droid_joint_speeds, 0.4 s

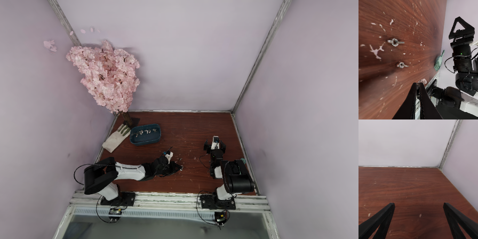R joints 3 89 11 68 10 -1, 363 -318 111, 97 -13 -22, -12 -99 7, 93. L joints -61 95 35 26 7 -75, 182 -68 72, 28 -78 -56, 4 -58 82, 8. Camera -101 -86 930, 63 3 -77, 3 -100 -1

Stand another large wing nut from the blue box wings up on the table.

[0.00, 0.00, 0.00, 0.00, 0.00, 0.00, 0.01, -0.05, 0.24, -0.02, 0.26, 0.01, -0.11, 1.00]
